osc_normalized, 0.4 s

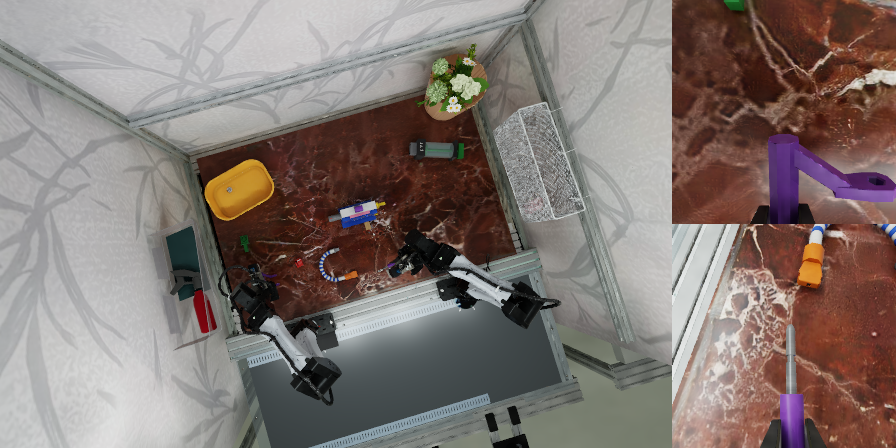R 152 -64 90, -9 65 -76, 97 22 7, 12. L 208 414 81, 34 5 -94, 2 -100 -5, 13. Camera 285 116 1378, 5 -1 -100, -27 -96 0

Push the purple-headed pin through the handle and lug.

[0.228, -0.053, 0.175, 0.013, 0.014, -0.067, 0.87, 0.070, -0.176, 0.103, 0.138, -0.085, -0.156, 1.00]
